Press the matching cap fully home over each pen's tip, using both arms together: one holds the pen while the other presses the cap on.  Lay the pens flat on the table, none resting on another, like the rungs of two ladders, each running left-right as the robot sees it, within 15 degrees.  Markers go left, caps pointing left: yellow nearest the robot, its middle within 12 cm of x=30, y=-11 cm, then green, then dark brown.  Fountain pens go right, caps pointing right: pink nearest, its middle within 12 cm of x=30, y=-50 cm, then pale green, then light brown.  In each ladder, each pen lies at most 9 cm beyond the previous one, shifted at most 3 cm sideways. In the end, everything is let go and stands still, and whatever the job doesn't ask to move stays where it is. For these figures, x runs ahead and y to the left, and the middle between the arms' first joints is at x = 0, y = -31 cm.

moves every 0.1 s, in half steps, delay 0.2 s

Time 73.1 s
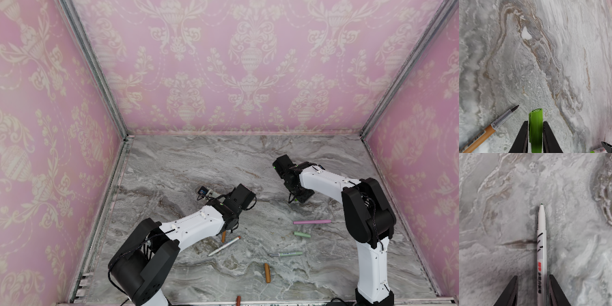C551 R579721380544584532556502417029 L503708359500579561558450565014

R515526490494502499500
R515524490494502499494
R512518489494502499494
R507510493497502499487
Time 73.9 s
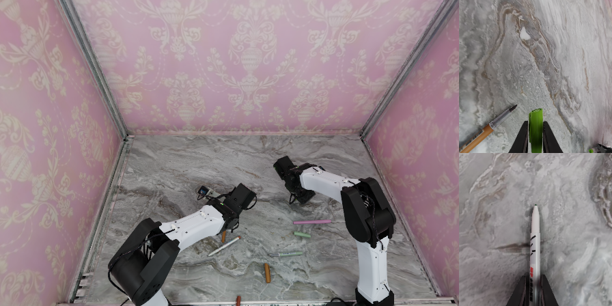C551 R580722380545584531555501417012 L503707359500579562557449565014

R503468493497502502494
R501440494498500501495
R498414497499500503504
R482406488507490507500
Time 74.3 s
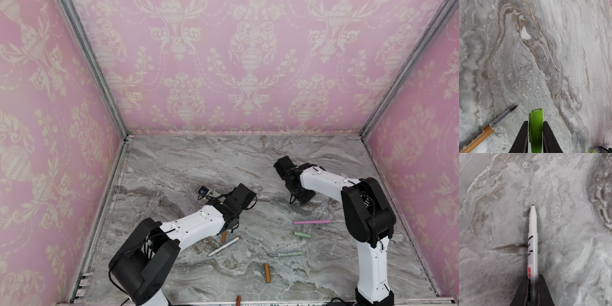C551 R581722379545584529555499417009 L503707359500579561557450565014

R467404474512480511500
R460422464517468515500
R449446462517458517500
R445468473520454522500
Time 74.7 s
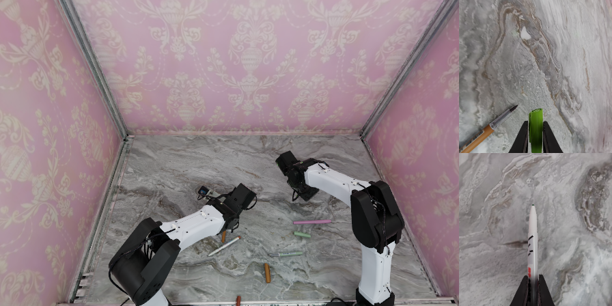C551 R580712378543584533559502419009 L503707359500579561557450565014

R441474485523452526500
R437472493525450529500
R430468497527450532500
R427466500528448534500
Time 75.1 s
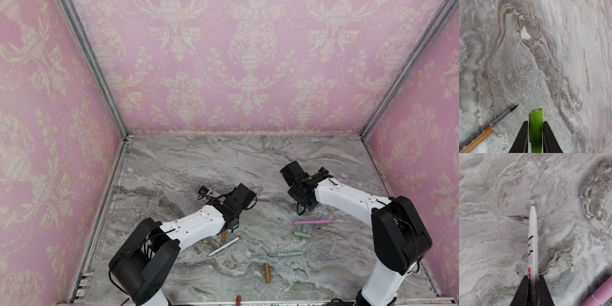C551 R576710369529585544574509433009 L503707359500579561557450565014

R424466496527448535500
R422464496525446536500
R422462496523446537500
R421460494523444537500
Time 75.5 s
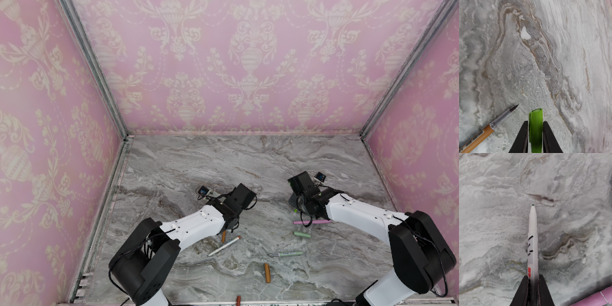C551 R570711365509584553585522451009 L503707359500579561557450565014

R421460492522444538500
R423458490521444541500
R424456489520446542500
R427454490520446542500
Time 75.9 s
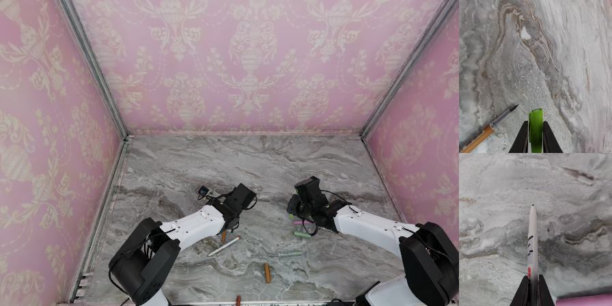C551 R562712360484582555590535474009 L503707359500579561557450565014

R428452487517444542500
R428452484517444542500
R429450481515444543500
R428452477512442542500
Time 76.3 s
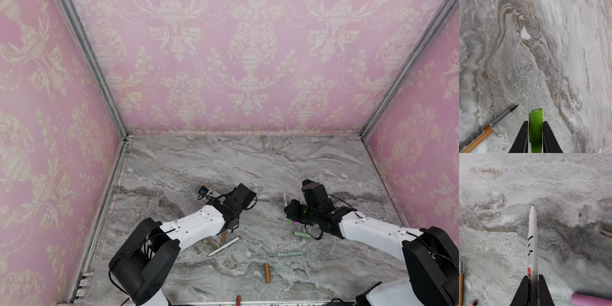C551 R556713357461578549587548493009 L503707359500579561557450565014

R428454474511442541500
R431460470509442540500
R433468466503442539500
R434468465501442540500
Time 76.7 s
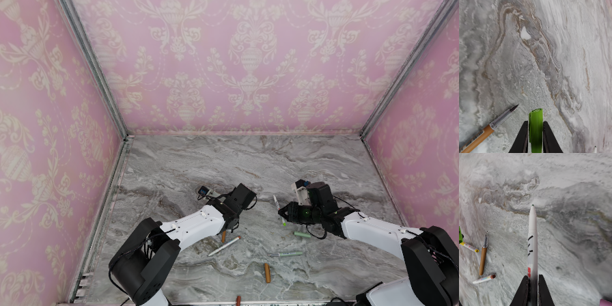C551 R549711353440571537579561512009 L503707359500579561557450565014

R434462468501442540500
R435454472501442540500
R435450472500442542500
R437456466494442541500
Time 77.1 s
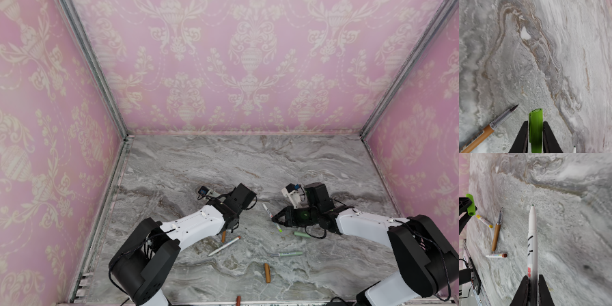C551 R542713347425564517566571524009 L503707359500579561557450565014

R440464456489444537500
R454466459492456530500
R457466462494466526500
R456464465496472522500
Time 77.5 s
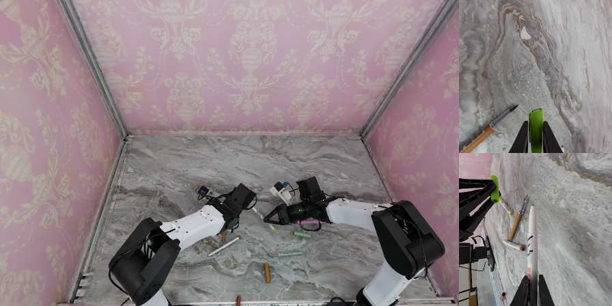C551 R535711346416554497550580534009 L503707359500579561557450565014

R454468469495476521500
R458470475495480518500
R464472479495482518500
R468470488497486517500
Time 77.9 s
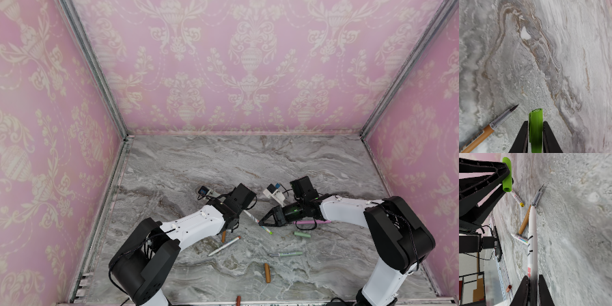C551 R530710342414549487542583536009 L503707359500579561557450565014

R469470494499488516500
R470468499499490516500
R468468500499490516500
R474470498497490514500
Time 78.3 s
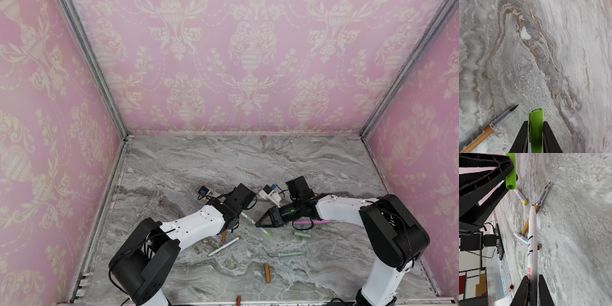C551 R528711341414548484540584537009 L503707359500579561557450565014

R478470496499492513500
R483470493499492513500
R483472490499492513500
R483472490499492513500
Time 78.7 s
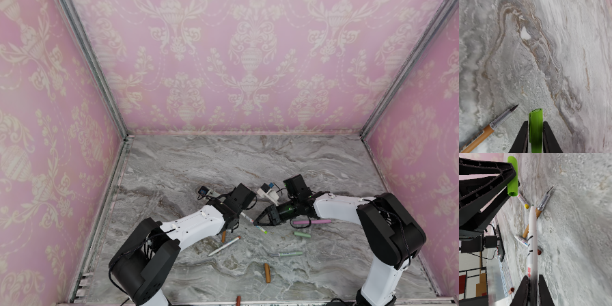C551 R526710343414548484540584537009 L503707359500579561557450565014

R484472491499492513500
R485474493499492513500
R489476498501494512500
R494484499503496508500
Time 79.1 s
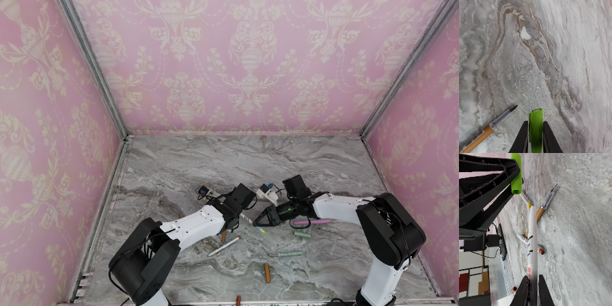C551 R525709342413546482538585536009 L503707359500579561557450565014

R497492499
hold
hold
hold
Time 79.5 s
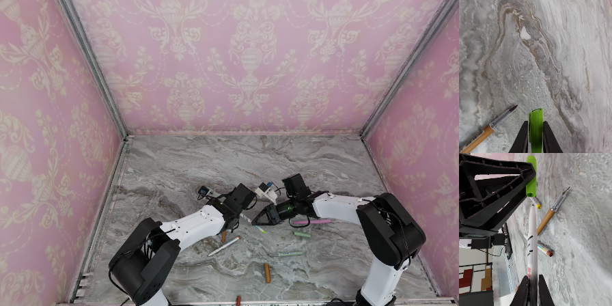C551 R524707341412543480533587537009 L503707359500579561557450565014

hold
L502500499
R500500500 L503502498
L508502494
L511502492
L510500490
L505498494
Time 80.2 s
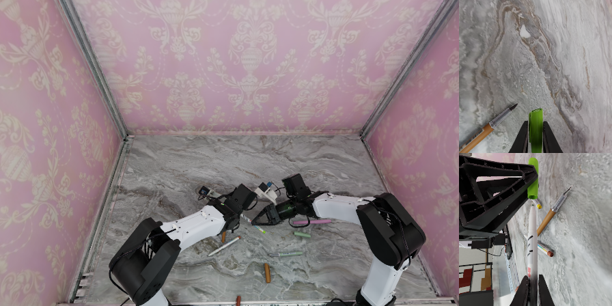C551 R524707341412542480533587537009 L504708359501579561558450564014

L507498495
L505498497
L505498497
L504498499
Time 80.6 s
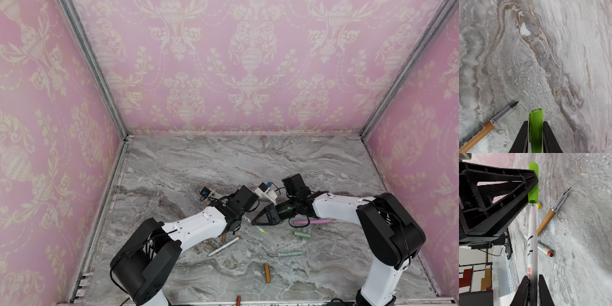C551 R524707341412542480533587537009 L504708358500579562559450564014

L504498499
hold
hold
hold
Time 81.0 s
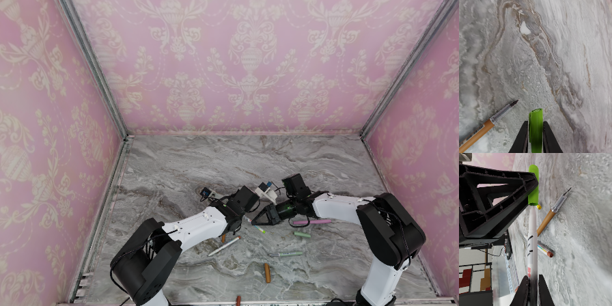C551 R524707342412542480533587538009 L505708358500579561558450564014

R501500497 L499498503
R499502496 L497498507
R499502496 L501498504
R499502496 L503498501
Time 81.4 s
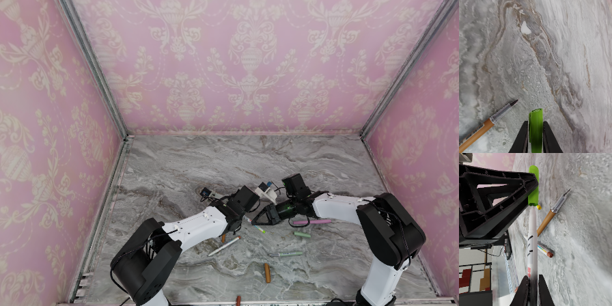C551 R524707342412542480533586538009 L505708358500579561558450565014

R501502494
R500502493
R501502494
R499502496
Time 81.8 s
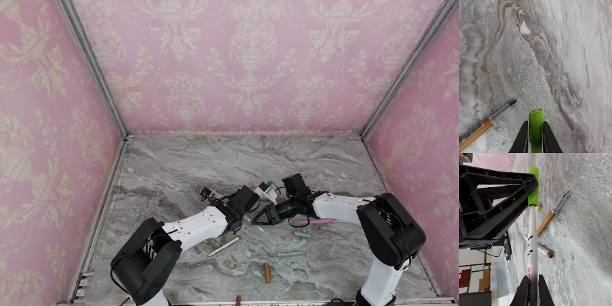C551 R524707342412543481533586539009 L505707358500579561557450565014

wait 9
L504498499
L508498497
R500502500 L513498494
R497502499 L513498491
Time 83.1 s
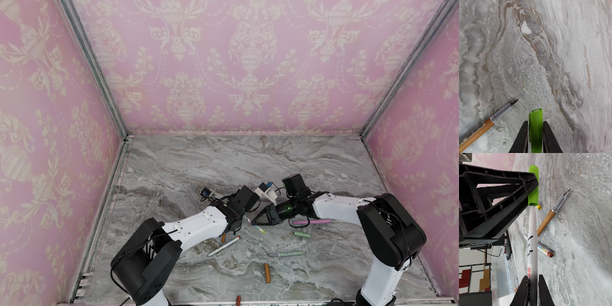C551 R524707341412543481533586538009 L505708358500579561558450565014

L513498494
R493502505 L508498497
R489500508 L504496499
R485500510 L501496502
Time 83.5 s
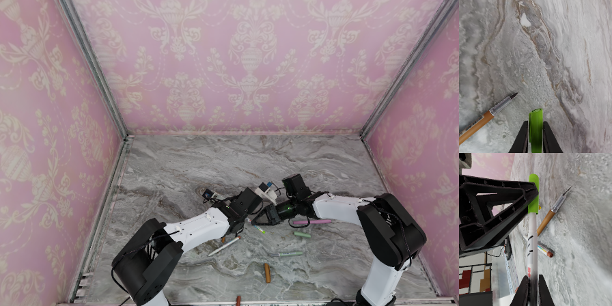C551 R524707341412543481534586537009 L507708356501580561558450565014

R486500512 L499494503
R488500511 L499496503
R490502507 L497496502
R490502507 L498498501
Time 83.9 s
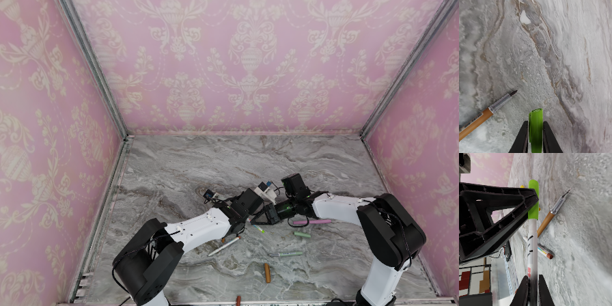C551 R523707342412544482535586537009 L508708356501580561558450565014

R490502507
R493502505
R496502501
hold
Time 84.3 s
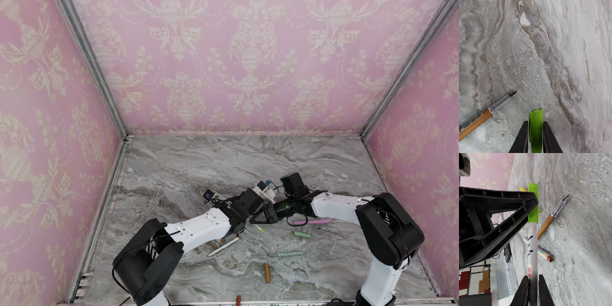C551 R522707343412544482534586538009 L507707356500579561557450565014

hold
R501502497
R501502497
hold
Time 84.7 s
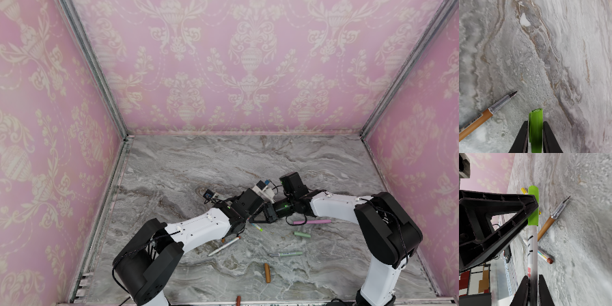C551 R522707343412543481534586538009 L507707356500579561557450565014

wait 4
R495502503
R490500510
R473500524502510503500 L521500485494506492500
R459498539507520507500 L539500468486512483500
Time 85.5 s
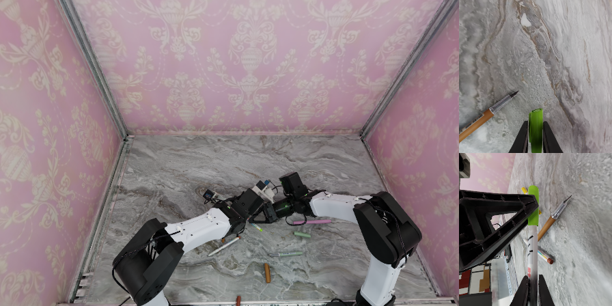C551 R521707343412543481533586538009 L507707356500579561557450565014

R448498551510528510500 L557500453480518475500
R437492571516536513500 L581498441476524466500
R449488574521536510500 L587492450478522462500
R462482578525534505500 L597488454483524458500
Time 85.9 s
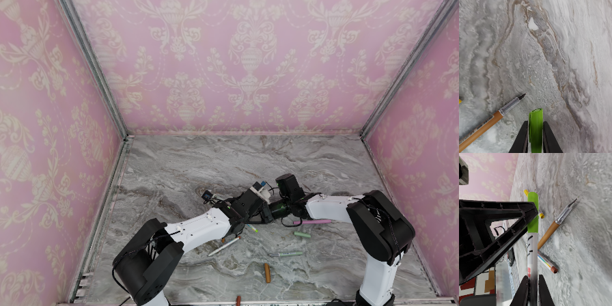C551 R517708343410538480530589534009 L504709354495581559559455567014

R473478580528534502500 L608482459487524453500
R477478582530532501500 L612482461489524452500
R495478567529522497500 L593482477493520459500
R509480555527514493500 L580482489499514464500
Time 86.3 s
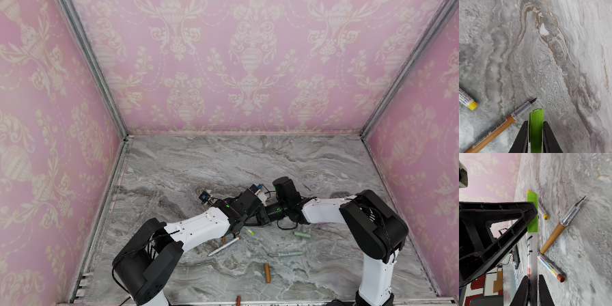C551 R514709342409535479528592529009 L502710353492582556560459569014

R518480543525508490500 L569482498503512469500
R519482541523510491500 L568482499503512469500
R523486533519508489500 L556484503505508475500
R523488523516504489500 L542486505504506481500
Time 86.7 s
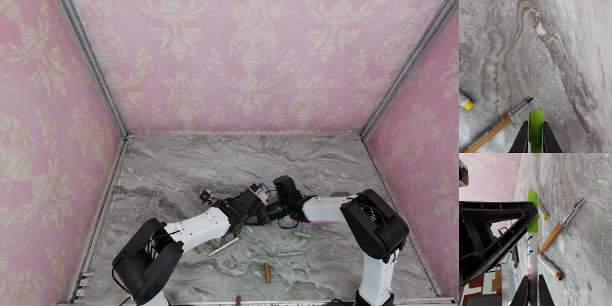C551 R515709342409536479528591531009 L503709354493581558560457568014

R524490517514502488500 L533488509506504484500
R524492510512502489500 L524490510506502488500
R524494503508500490500 L518492512506502491500
R525494497505500489500 L509494513505500494500
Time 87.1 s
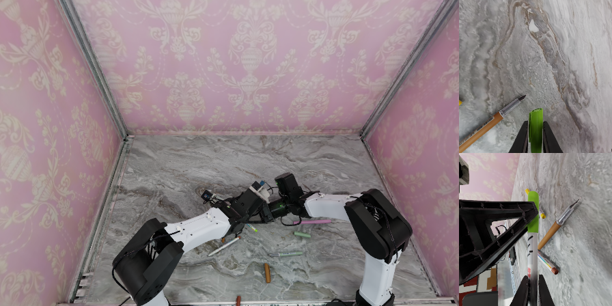C551 R518708344410538478529589535009 L505708355496580560559453566014

R524496493502498489500 L503494518508498497500
R525496487499498488500 L496496519507496500500
R524498486498498490500 L493496517506496501500
R520496486499500491500 L491496516506496501500
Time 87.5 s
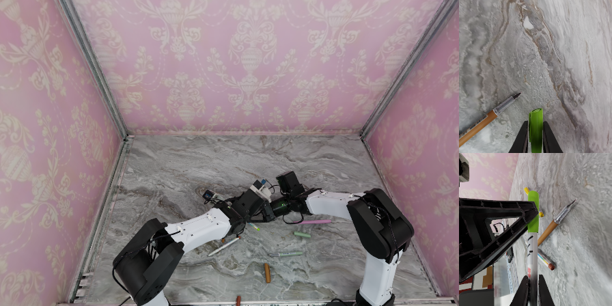C551 R520708344411540477530588538009 L506708355498579561558451565014

R516494489497502492500 L490494517506496501500
R515494490497502492500 L489496515506496501500
R515494490497502492500 L489494515506494501500
R515494490497502492500 L489494515506494501500
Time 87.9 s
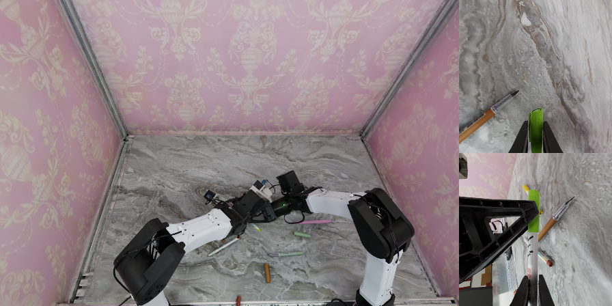C551 R520708344412541476530587539009 L507708355499579561559451564014

R512494489497502495500 L487496514504494502500
R509496489495500496500 L485498513504494502500
R508498487493500497500 L482500510502492503500
R505500487493498500500 L481502508502492503500
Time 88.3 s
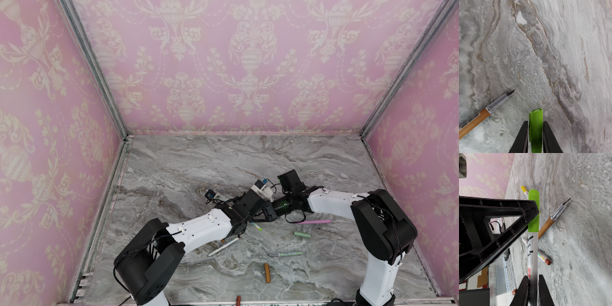C551 R521707344413544479533585541009 L509707356500578562559450563014

R503502486493498500500 L479502508501492504500
R503502486493498500500 L479502508502492506500
R503502486491498501500 L479502508502492506500
R503502486491498501500 L479502508502492506500
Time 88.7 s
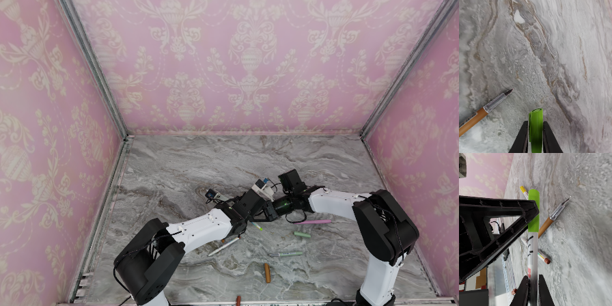C551 R522707344413545479534585541009 L509707356501578562559449563014

R503502486491498501500 L479502508502492506500
R503500486491498501500 L479502508502492506500
R503502486491498501500 L479502508502492506500
R480500506496510505500 L501502487492500496500
R456498528501522512500 L525504466485508486500
R449498535504526512500 L535504459481510484500
R445494550509526513500 L545500456480512478500
R468490544510516508526 L539494473489508481500
R486488536512506504526 L528490488496502483500
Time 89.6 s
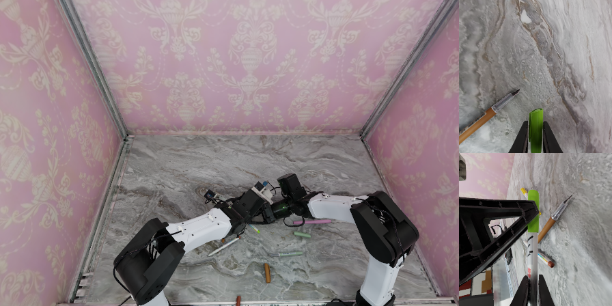C551 R519708343411542481534587535009 L507708355499580559560453564014

R504486534514502503520 L522490490499502488500
R515484536514502503500 L507502483495502496500
R532474539512502504500 L500504476494502502500
R547464543515502504500 L495504475493502505500
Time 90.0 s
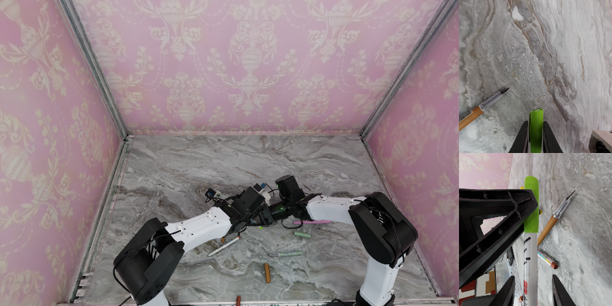C551 R519709341412542480535588532036 L510706357504579562556447564014

R549458546516502506500 L481502469492502506500
R546458541519502506500 L472500466491502504500
R549472532524492496500 L446502467485494506500
R555484523528482488500 L420510465476486512500
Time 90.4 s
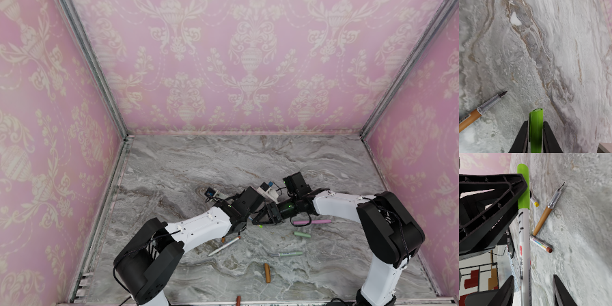C551 R526706342412543478535588531037 L509705358502577564556446563014

R555492523534474479500 L403524462467476518500
R556506517534470472500 L400532458462470522500
R559528508533468463500 L404528457458466520500
R562542505531468457500 L405530459455464519500
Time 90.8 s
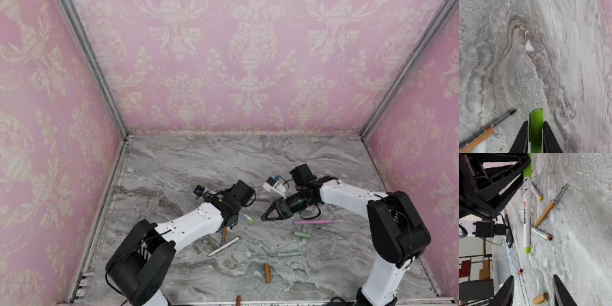C551 R533700343416547474534584543037 L498704360493579561549450571014

R565550506530468452500 L403538455450462520500
R568550511532468451500 L401540449448462519500
R567548516535470452500 L404538445445462516500
R567548516535470452500 L404534442444460514500
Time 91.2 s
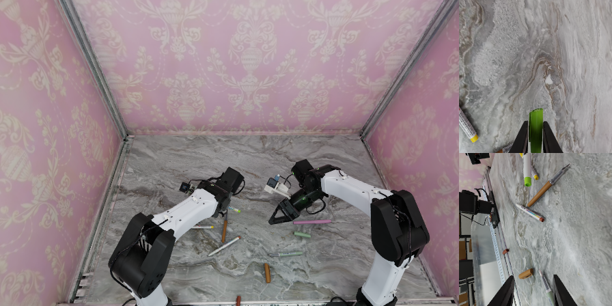C551 R539700340429562467535572560037 L484704363477584549535461585014

R569544518536470450500 L407536440442460511500
R568536524539470451500 L414538436441462507500
R566528525543470453500 L424542433443466503500
R565522528546472454500 L437546430447472500500
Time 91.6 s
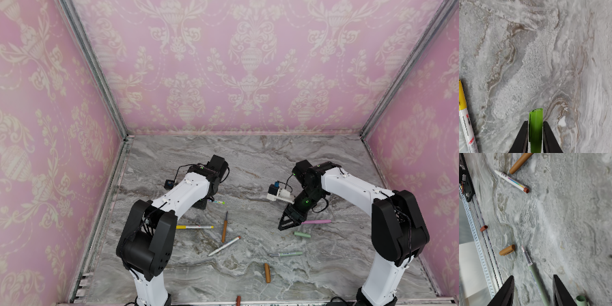C551 R548705337448578465537558573037 L468706366463588530516475595014

R568520528549474454500 L468548430454482498500
R572524526547476453500 L493550430461490496500
R573528527547478453500 L512538433467496494500
R568526535550478453500 L519528436470500492500
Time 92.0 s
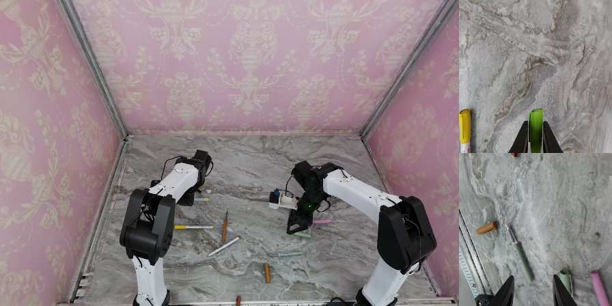C551 R555706335468590471532539586037 L455711366457589513501486599014

R550520543544486465500 L519522436472500491500
R544516550541490471500 L519522436473500492500
R541514552539494475500 L519520436471500493500
R540516548537496477500 L519520436471502493500
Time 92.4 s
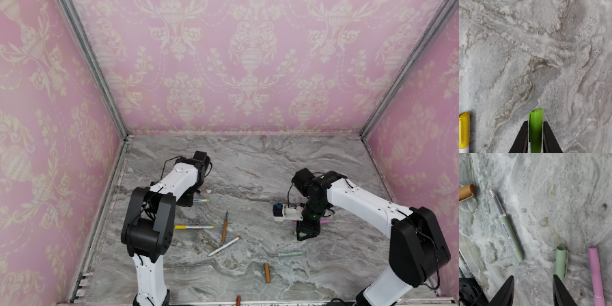C551 R563708332486597480524523594037 L455712366457590511499487599014

R536512548536498478500 L514518439472500495500
R525508551532500483500 L511516446476500497500
R522508553530502487500 L504508461482500498500
R521508548526504489500 L498504472487500502500
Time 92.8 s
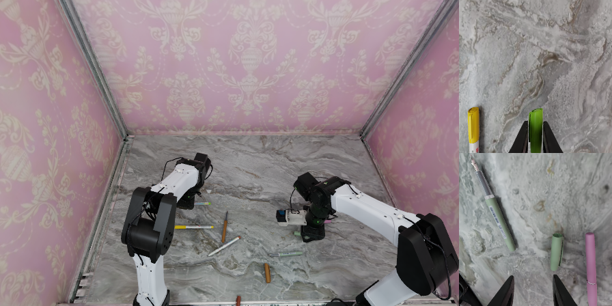C551 R568709331495599488520513597037 L456714362460591506499493600014

R525508546525504490500 L496502483491500501500
R525506546523504491500 L497500492
R519504548523506491500 L496500498
R515504550521508492500 L498500501
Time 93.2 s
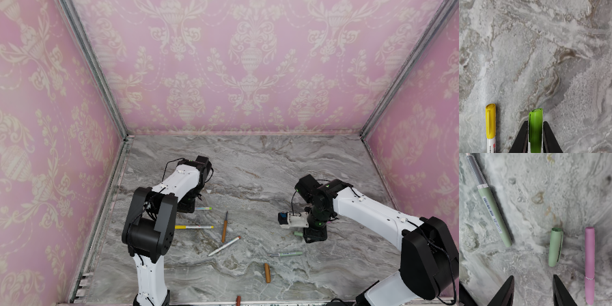C551 R570710331498600491518510598037 L457715358460592500499499600014

R513504550521508492500 L498500504
R513504550520508494500 L498500504
R513504550520508494500 L498500504
R513502550520510494500 L498498504
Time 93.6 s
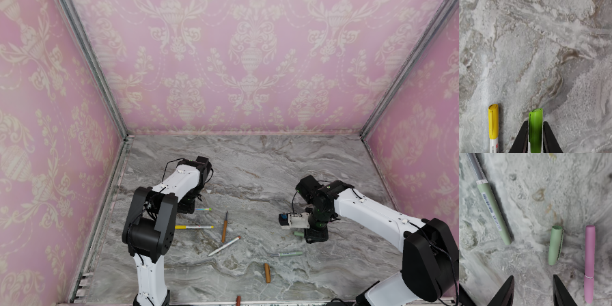C551 R571710330498600492517509598037 L457715357460592499499500600014

R509502545518508495500 L498500504
R504502534514506495500 L499500503
R502502523509504496500 L501498504
R499500513504504499500 L501500504
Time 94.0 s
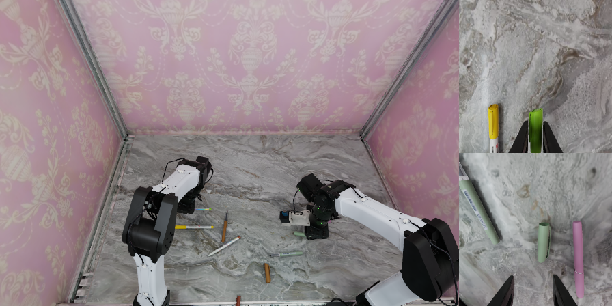C551 R572710334500600497519503598037 L457715357460592499499500600014

R499500506
L499498503
L501498504
L501498504
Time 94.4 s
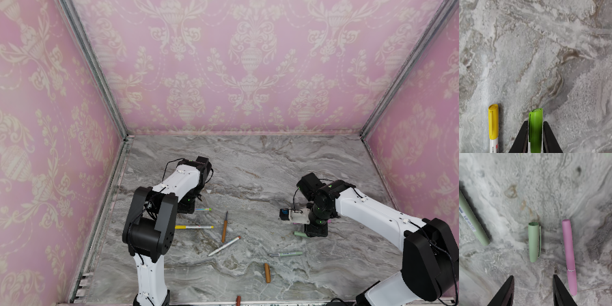C551 R572710336501600501520499598037 L457715357460592499499501600014

L499498503
hold
hold
hold
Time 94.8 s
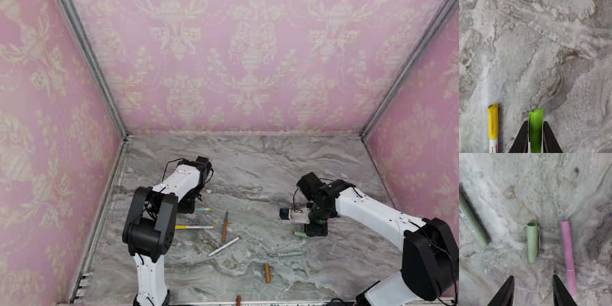C551 R572710337501600501521499598037 L457715357460592499499500600014

hold
R493516500 L499510503
R488530501 L499522503
R485548503 L498534501
R486560500 L498546497
R488562496 L497542495
